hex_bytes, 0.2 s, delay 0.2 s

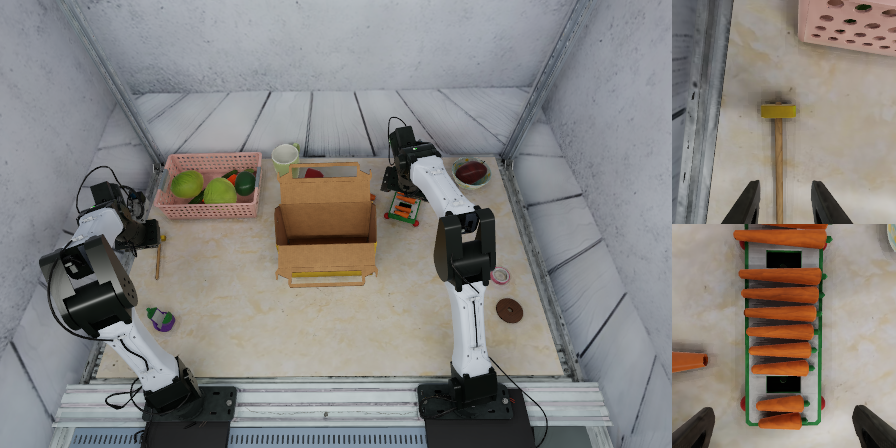R 188 843 669, 14 91 38, 95 -1 -33, 91. L -513 877 532, -5 94 34, 99 -1 17, 35. Camera 950, -1 83 55, 100 2 0

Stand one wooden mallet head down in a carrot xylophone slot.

8008008008008008000017FC80380580A8078039D6
